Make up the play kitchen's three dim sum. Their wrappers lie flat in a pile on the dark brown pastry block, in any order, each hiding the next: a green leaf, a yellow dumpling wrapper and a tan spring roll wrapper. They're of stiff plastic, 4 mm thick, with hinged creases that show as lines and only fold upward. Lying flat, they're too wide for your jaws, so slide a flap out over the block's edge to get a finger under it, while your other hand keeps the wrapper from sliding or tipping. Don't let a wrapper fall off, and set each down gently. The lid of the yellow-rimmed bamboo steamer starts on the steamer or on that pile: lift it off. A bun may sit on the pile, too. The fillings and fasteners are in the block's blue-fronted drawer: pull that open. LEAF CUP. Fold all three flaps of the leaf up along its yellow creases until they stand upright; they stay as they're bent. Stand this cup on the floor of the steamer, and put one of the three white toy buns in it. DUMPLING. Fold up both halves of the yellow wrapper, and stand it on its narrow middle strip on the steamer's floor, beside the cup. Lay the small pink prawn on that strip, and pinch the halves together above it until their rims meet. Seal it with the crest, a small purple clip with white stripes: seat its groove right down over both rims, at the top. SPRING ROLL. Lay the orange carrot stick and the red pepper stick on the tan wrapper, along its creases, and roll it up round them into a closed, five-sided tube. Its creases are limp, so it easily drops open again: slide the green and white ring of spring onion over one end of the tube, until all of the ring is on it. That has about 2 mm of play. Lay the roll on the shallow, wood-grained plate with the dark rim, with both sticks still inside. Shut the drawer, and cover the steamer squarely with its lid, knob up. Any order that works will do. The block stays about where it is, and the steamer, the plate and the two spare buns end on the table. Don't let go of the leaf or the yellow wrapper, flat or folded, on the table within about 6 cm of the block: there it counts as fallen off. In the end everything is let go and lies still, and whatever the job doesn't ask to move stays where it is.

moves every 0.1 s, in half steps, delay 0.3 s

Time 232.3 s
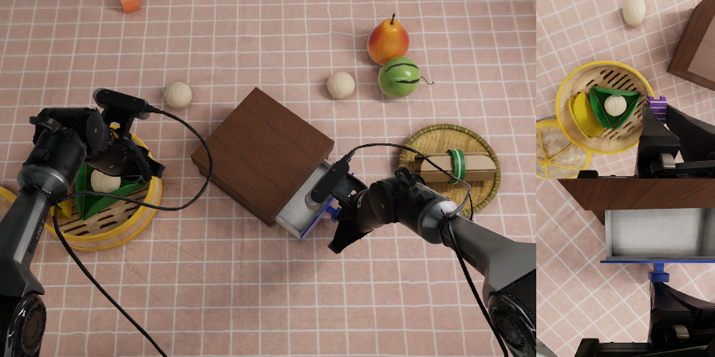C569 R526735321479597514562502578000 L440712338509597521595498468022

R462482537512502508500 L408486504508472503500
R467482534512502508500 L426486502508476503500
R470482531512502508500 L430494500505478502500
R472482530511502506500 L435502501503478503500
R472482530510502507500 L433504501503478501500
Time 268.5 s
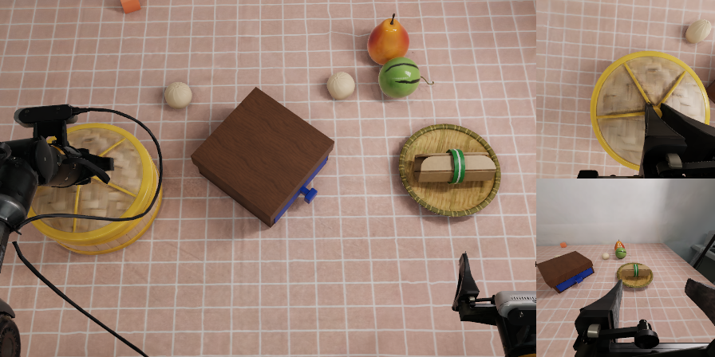C569 R576693294501530595600499500099 L419713338498593536600500507015

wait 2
L499502498504500500500
L500506496507500501500
L500512496509500500500
L500516496509500500500
L500514496507500501500
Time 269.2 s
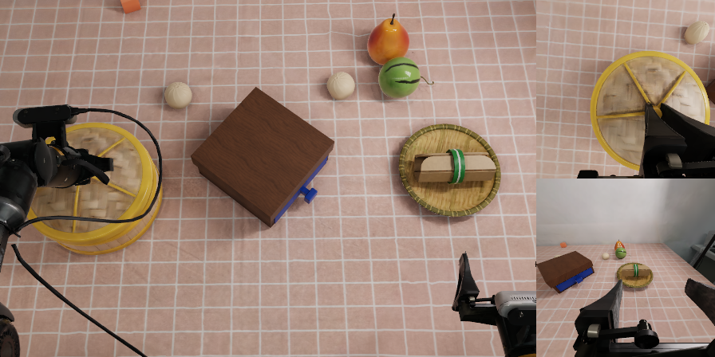C569 R576693294501530595600499500099 L419713338498593537600500507015

L501510497
L501508497
L501506497
L501506497
L501506497
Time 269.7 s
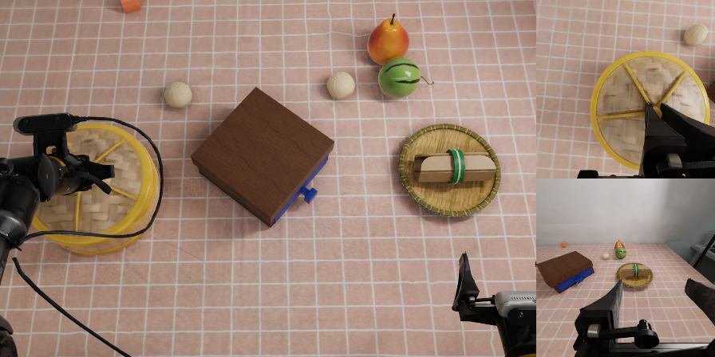C569 R576693294501530595600499500099 L419714337497591542600500507015

L499506498
L502504499
L500504500
L501504497
hold
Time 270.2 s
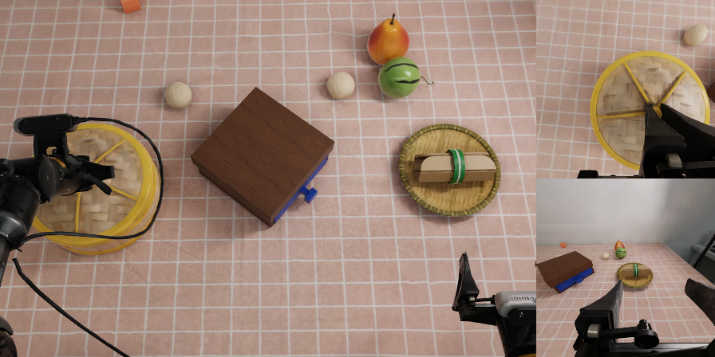C569 R576693294501530595600499500099 L419714337497590543600500507015

hold
L500502500499500498530
L500502500499500498530
L500502500500500500518
hold
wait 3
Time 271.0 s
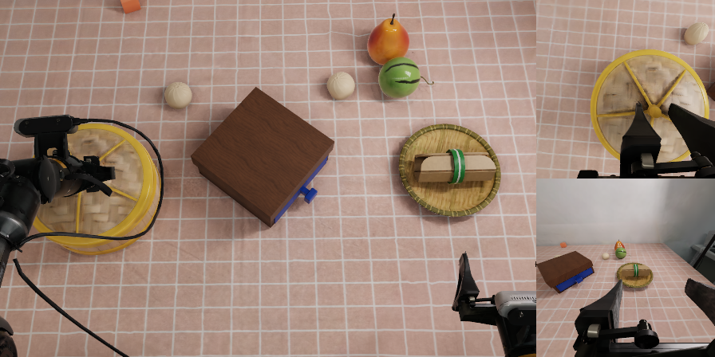C569 R576693294501530595600499500099 L419715336497591542600500507044

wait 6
L499498503500500500495
L499498503500500500495
L499498503500500500490
L499498503500500500490
L499498503500500500490
L499498503500500500490
L500498500500500500490
